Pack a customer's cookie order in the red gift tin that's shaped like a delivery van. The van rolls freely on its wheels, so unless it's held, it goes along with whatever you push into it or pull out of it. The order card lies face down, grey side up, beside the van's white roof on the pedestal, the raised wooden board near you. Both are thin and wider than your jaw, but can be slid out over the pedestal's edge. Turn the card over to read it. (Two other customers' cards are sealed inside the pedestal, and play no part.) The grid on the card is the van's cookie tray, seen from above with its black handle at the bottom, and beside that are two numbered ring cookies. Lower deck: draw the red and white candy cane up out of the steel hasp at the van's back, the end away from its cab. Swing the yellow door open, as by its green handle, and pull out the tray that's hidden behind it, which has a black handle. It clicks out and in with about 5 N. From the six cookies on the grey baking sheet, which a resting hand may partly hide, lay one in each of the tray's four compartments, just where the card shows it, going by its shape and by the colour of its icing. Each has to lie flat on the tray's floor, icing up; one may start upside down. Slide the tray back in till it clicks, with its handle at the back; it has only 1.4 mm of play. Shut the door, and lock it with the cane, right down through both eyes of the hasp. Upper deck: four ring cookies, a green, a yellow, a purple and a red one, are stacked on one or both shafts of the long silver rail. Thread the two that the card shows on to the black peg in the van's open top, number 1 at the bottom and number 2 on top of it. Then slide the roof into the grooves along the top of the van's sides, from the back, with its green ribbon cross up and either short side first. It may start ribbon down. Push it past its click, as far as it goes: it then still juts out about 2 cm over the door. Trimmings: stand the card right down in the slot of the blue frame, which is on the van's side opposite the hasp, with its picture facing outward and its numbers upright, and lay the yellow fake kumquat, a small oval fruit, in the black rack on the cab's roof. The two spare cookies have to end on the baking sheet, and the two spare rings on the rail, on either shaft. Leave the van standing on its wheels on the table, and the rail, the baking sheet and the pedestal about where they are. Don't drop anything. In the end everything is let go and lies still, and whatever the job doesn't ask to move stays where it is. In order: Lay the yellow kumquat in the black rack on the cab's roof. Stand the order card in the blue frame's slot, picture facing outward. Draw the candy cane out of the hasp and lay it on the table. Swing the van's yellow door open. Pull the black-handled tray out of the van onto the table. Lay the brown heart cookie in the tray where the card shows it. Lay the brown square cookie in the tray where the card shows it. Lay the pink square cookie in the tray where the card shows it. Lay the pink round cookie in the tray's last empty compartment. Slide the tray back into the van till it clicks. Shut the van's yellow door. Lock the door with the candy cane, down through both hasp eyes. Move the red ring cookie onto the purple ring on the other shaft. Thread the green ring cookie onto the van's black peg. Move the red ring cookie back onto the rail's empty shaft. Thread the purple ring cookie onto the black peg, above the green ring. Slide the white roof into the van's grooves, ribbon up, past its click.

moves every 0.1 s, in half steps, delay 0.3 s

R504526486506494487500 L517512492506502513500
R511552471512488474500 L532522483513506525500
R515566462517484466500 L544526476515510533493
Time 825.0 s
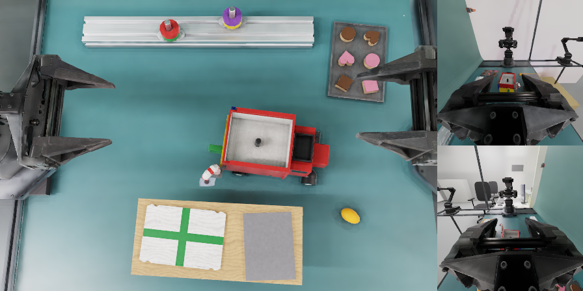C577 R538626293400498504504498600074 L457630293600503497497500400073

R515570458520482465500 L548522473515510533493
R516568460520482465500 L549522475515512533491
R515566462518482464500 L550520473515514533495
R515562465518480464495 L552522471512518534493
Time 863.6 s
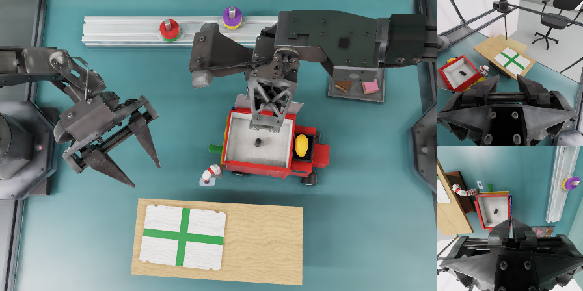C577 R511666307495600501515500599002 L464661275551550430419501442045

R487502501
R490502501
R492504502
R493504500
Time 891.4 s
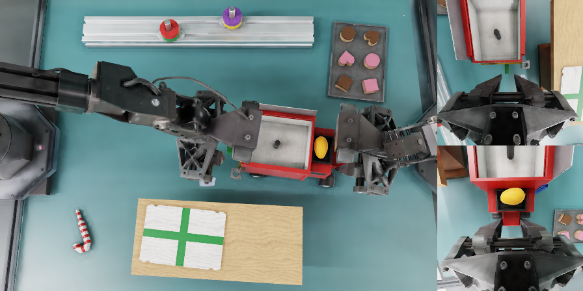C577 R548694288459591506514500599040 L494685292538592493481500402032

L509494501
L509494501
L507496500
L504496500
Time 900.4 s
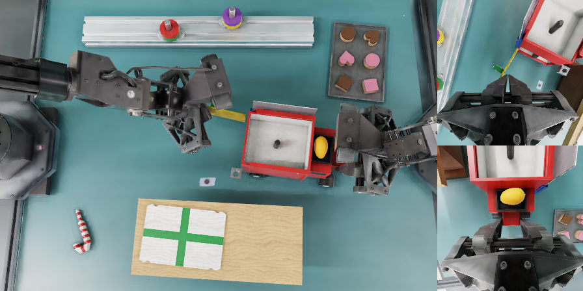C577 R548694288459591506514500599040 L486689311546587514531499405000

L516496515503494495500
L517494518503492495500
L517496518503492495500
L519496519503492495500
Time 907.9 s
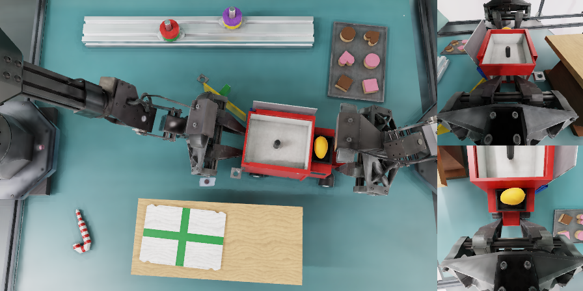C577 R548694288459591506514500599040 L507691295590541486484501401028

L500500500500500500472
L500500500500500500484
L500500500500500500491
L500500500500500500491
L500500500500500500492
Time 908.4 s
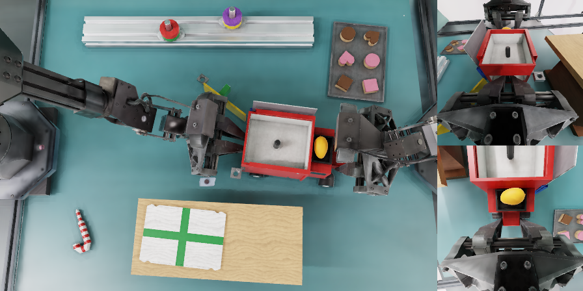C577 R548694288459591506514500599040 L507691295590541486484501401009

L487500501
L476500504
L468502506
L461498509
L446498511
L435500513
L425500514
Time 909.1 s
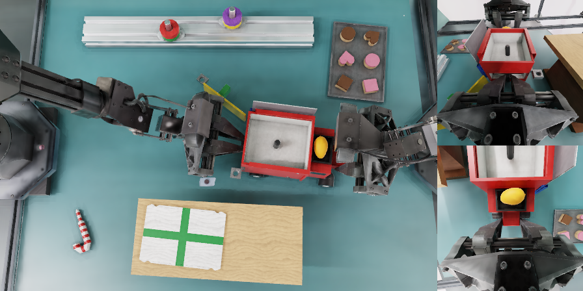C577 R548694288459591506514500599040 L505691295590540485484501401009

L419498515
L415498517
L415498517
L415498517
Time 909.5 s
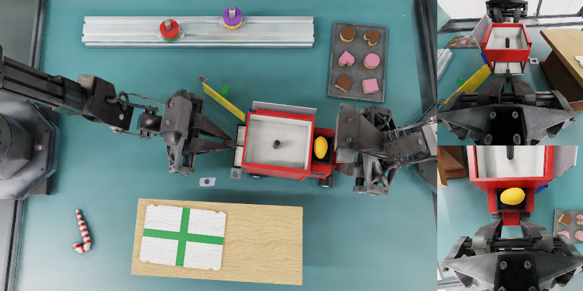C577 R548694288459591506514500599040 L495691296590540485484500401009

L415496517
L421502516
L429508514
L446508511
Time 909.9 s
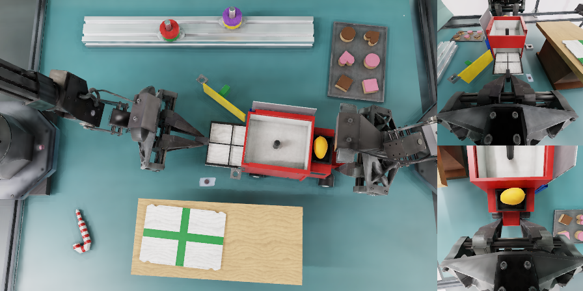C577 R548694288459591506514500599040 L482692298590541485483501401009

L457514508
L462520507
L463524505
L468524506
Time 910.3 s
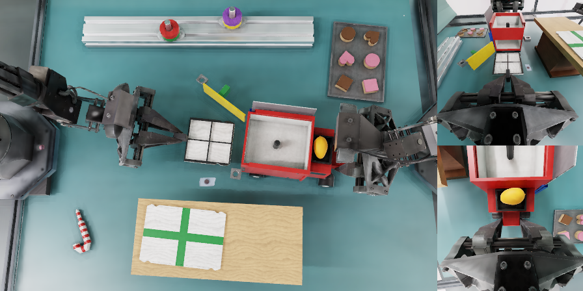C577 R548694288459591506514500599040 L472692300590540486484502401009

L473518504
L479518503
L479522503498500503492
L482526503
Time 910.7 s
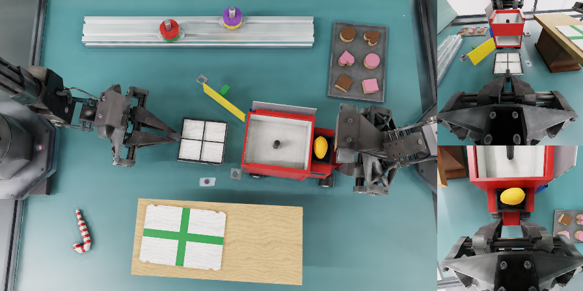C577 R548694288459591506514500599040 L469694301591539486483502401009

L482524503
L483522501
L485514502
L487510501
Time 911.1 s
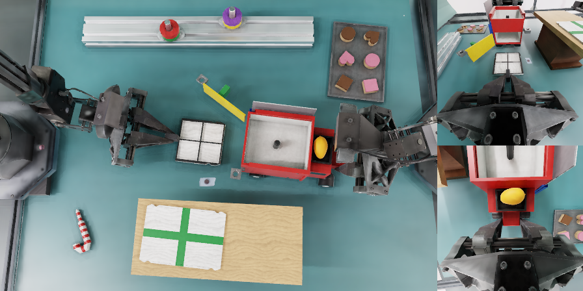C577 R548694288459591506514500599040 L468697301591539485483501402009

L486508503
L488506504
L488508504
L488508504
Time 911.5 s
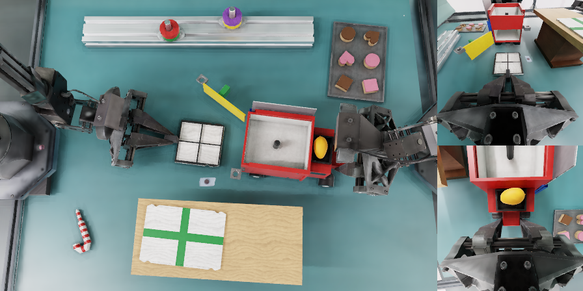C577 R548694288459591506514500599040 L467698301591539484483501402009

L489506502
L493504500
L494502498
hold
hold
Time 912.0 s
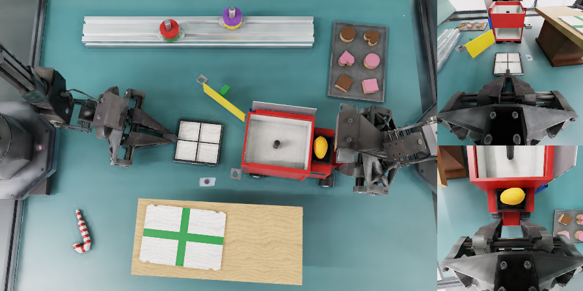C577 R548694288459591506514500599040 L466699301590540485483501401009

hold
hold
R500498500500500500519 L500500500500500500518
R501500498500500500519 L502498501500500500518
R500498500500500500515 L500500500500500500514
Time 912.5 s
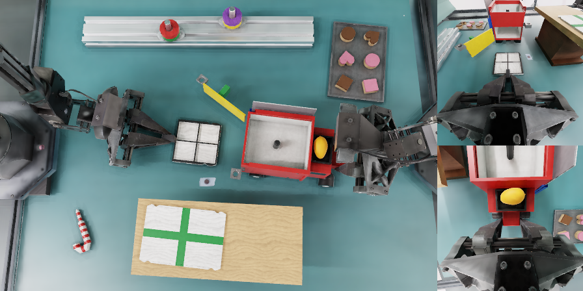C577 R548694288459591506514500599040 L466699301590540485483501401009

R498498499
R497496498
R496496500
R497496498
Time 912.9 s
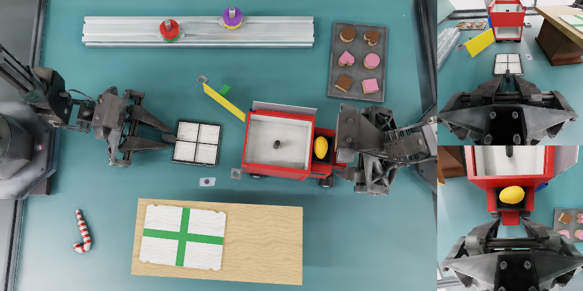C577 R549694288460591506514500599058 L466699301590541485483501401025

R496498500
hold
R496496500
hold
R508474498 L483490501
R518450497 L465480504
R521430501499504502500 L462458507506500502500
R520426506499508502500 L468442506511500502500
R515422517499516502500 L476452501518500505500
R510420525497524501500 L478468500525500506500
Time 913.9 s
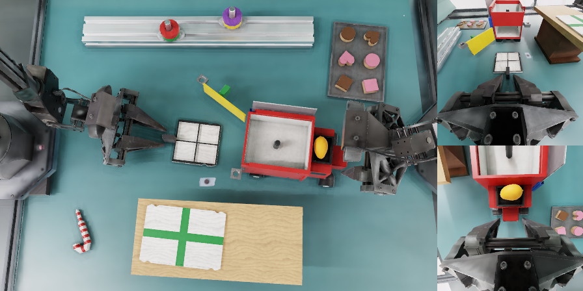C577 R552688288460591506515500599058 L462696302590541486484502401025

R508420531497528501500 L483480501526500507500
R507418538496532500500 L483486496530502509500
R508420540495534497500 L483488496530502509500
R507430538496530495500 L486492496525502509500
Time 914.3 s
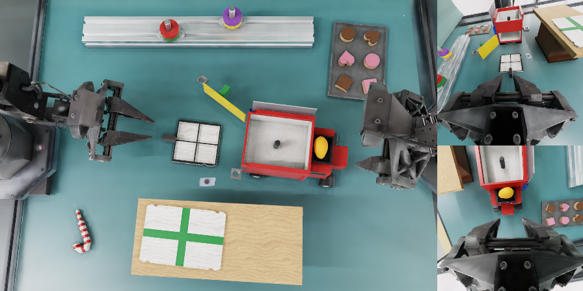C577 R555675291461592509525501597058 L458689304589545493484515402025

R510434544496534495500 L481490500529500514500
R513434551494540494500 L476488501533500519500
R515442562494544491495 L469486500529500525500
R516450565494546491495 L467488500521498527500
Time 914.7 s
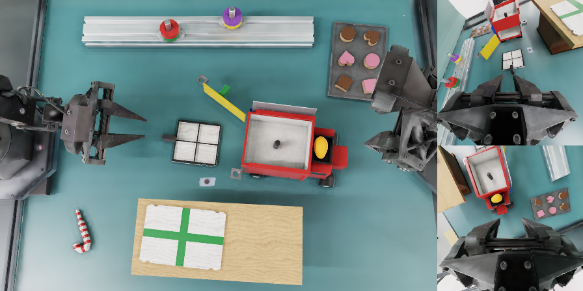C577 R557664297466593514542502591058 L454687304586552502483532407025

R515462569493546493495 L464486501504494531500
R517470570493546493500 L467482500490492531500
R519480574493546493500 L472476499477490525500
R520488577491544492500 L474476500469490523500
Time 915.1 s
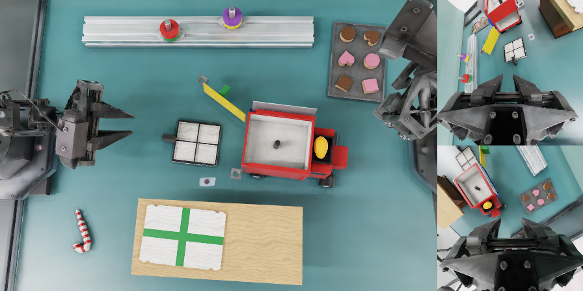C577 R560655307474595518564503577053 L447685305576564511476543413025

R521494579490544494500 L480476502458486514500
R521496582490544494500 L484474499449482506500
R523504583490544494500 L490472496448482496500
R523510583490544494500 L490474496450482492500
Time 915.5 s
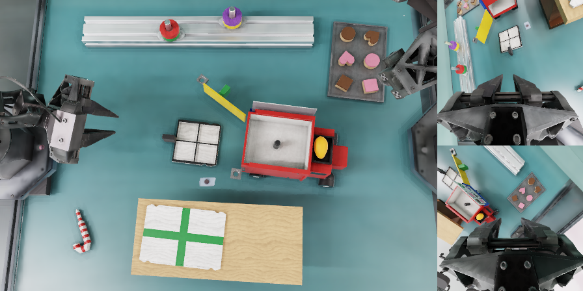C577 R563653318483597518580503559052 L441684305565576507473531409025

R522520581489542495495 L498478499468488491500
R521530579488540497495 L506484499483494494500
R515522555491528499500 L508490495492500497500
R512532548494528498500 L508492495
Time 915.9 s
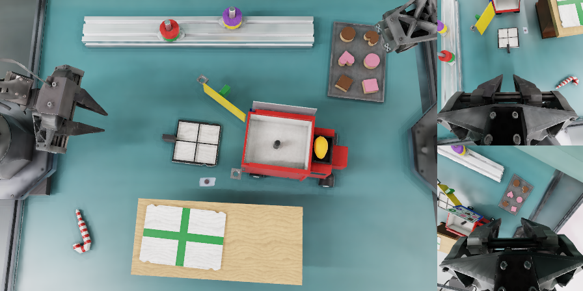C577 R567655332491598515593503537051 L437682306564576493483505402025

R511544550494530498500 L508494498
R510544547491528499500 L508494498
R514554542491528499500 L507494500
R511564538491526499500 L507494500
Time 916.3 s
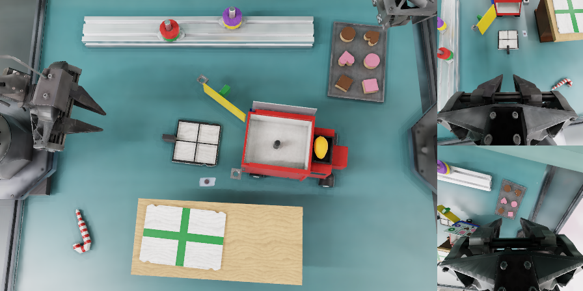C577 R570662342496599511599502517047 L437681305566575490484501401025

R512574536492528497500 L504496500
R516580531492528497500
R515584529490528496500
R515578524492524497500
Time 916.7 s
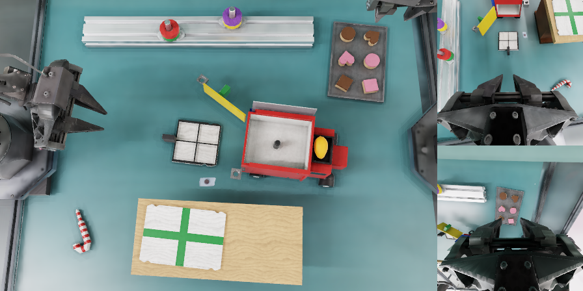C577 R571670348497600507600502503047 L437680305566575490485500401025

R514556516494518498500
R512546510496512500495
R510544506496510500495
R510542504496508500500
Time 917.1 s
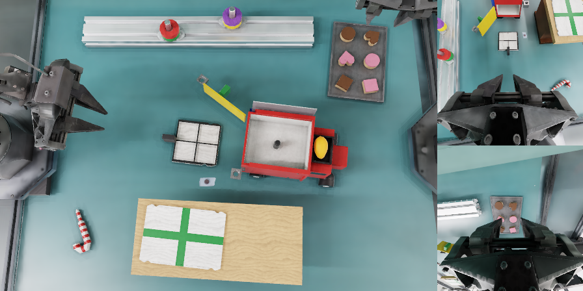C577 R572683353499600503599501488047 L438680305566575490484500401025

R508536503498508499500
R509530501498506499500
R509524501498506499500
R510520499498506499500
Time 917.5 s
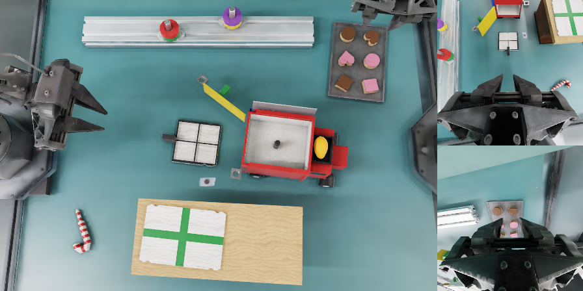C577 R573691355499600502599501484043 L438680305566575490485500401025

R510520499498506499500
R510520499
R510520499
R510514499
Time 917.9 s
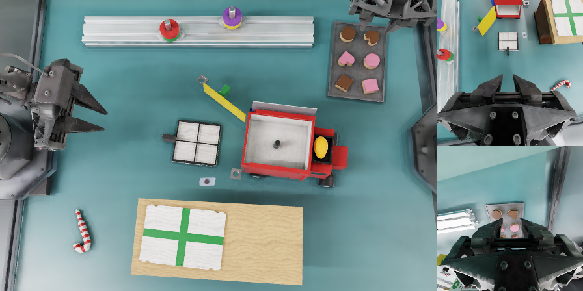C577 R573694356499600502598501482043 L438680305566575489484500401025

R509508496
R509502496
R509502496
R509502496
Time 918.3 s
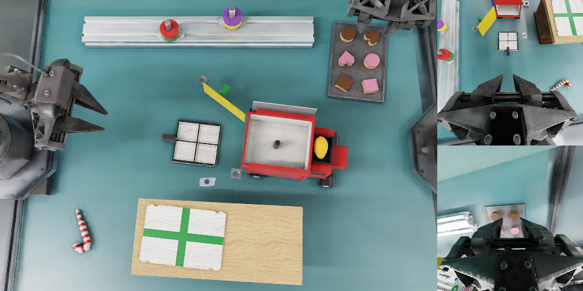C577 R573697356499600501598501481043 L438680305566574489484500401025

R509502496
R508502498
R506500499
hold
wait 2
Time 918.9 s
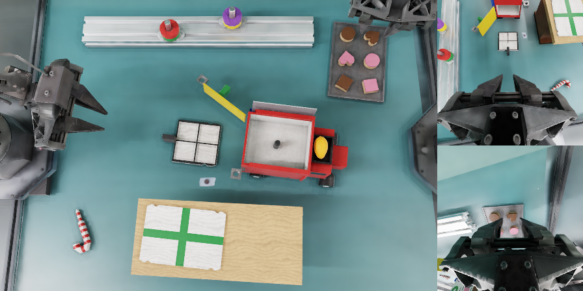C577 R574697356500600501598500480043 L438680305566574489484500401025

R500506500498502499500
R501512503497504501500
R501514503
R499516502
R499516502
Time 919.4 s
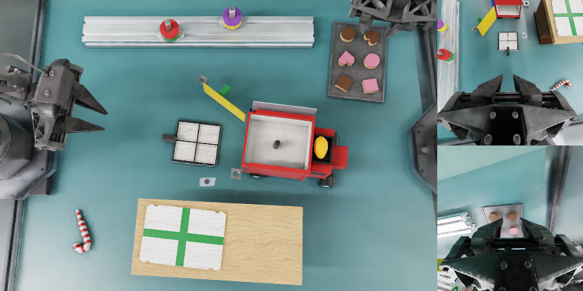C577 R574698355500600500598500479043 L438680305566574489484500401025

R498518499
R498514499
R498508499
R498506499
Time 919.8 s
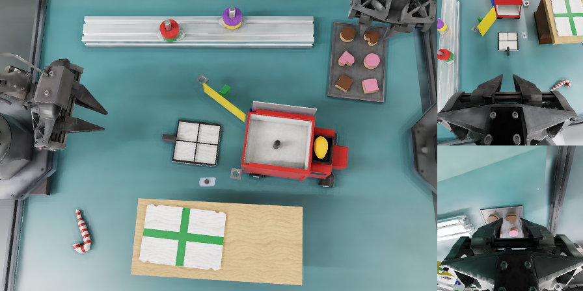C577 R574700356500600500598500478043 L438680305566574489484500401025

R498504499
hold
hold
hold
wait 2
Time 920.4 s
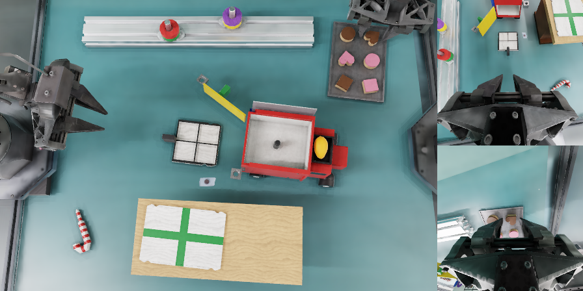C577 R574701356500600500598500478043 L438680305566574489484500401025

hold
R500500500500500500472
R500500500500500500472
R500500500500500500483
R500500500500500500488
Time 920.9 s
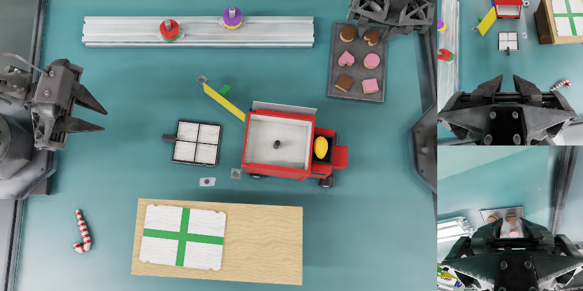C577 R574701356500600499598500478032 L438680305566574489484500401025

R500500500500500500488
R500500500500500500488
R498472499
R498446499
R482416495503490499490
R467400493506482502490
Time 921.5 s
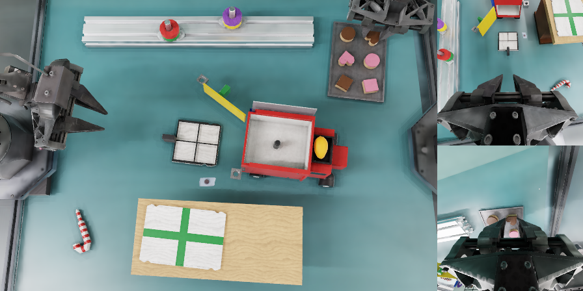C577 R574701355500600499597499478027 L438680305566574489484500401025

R448388481505470503490
R437382472505462503490
R429380467505458503490
R427382463503458502490
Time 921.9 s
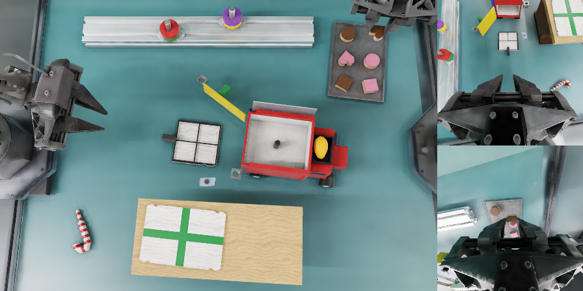C577 R571687353501600498599498486027 L438680305566574489484500401025

R420394458503456502490
R415402455502456501490
R417426455502458501490
R421444457502462501490
